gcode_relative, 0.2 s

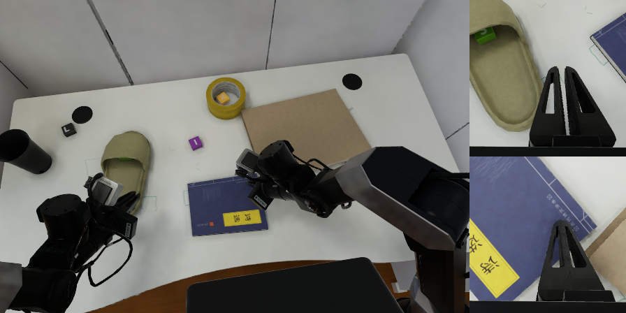R 333 -53 42, 39 44 -81, 75 -66 0, 0. L 315 214 121, 66 -43 -61, -56 -83 -2, 10. Camera 109 23 770, 38 -6 -92, -15 -99 0

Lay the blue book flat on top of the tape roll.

T1 G91 G1 X-19.1 Y-20.9 Z-2.2 A3.0 B-2.2 C-3.6 S0.0
T2 G91 G1 X-3.6 Y-40.1 Z-29.9 A-0.2 B-0.1 C-10.3 S0.0
